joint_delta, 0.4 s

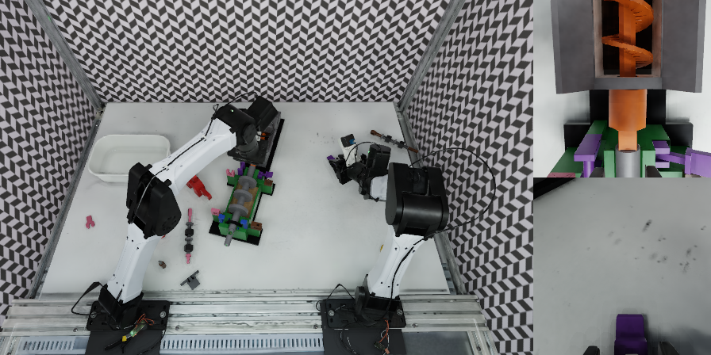R joints -9 113 48 30 -32 -21, 466 -286 30, 76 41 -50, 48 -88 1, 31. L joints -40 132 130 -70 -9 -24, 411 -8 126, 32 -8 -95, -26 -96 -1, 22. Camera -119 -39 880, 52 -1 -85, -1 -100 1

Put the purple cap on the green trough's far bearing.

R500502499502506502496 L500500500500500500499
